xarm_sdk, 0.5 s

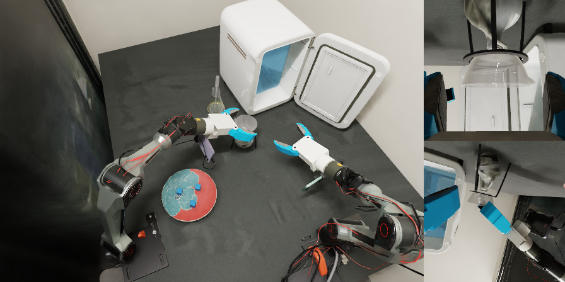R 361 -252 147, 85 44 -31, -51 83 -23, 98. L 421 -93 150, 37 -78 -51, 91 41 2, 119. Camera -173 50 962, 54 -1 -84, -4 -100 -2
right.set_servo_cartesian([360.9, -252.3, 147.1, -142.7, 67.4, -113.2])
right.set_gripper_position(532)
left.set_servo_cartesian([421.3, -93.3, 149.7, 177.8, 59.4, 112.6])
left.set_gripper_position(642)

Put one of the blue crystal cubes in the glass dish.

right.set_servo_cartesian([341.4, -202.0, 117.7, -218.4, 54.4, -199.4])
right.set_gripper_position(392)
left.set_servo_cartesian([439.4, -16.6, 186.0, 176.1, 58.8, 112.0])
left.set_gripper_position(645)
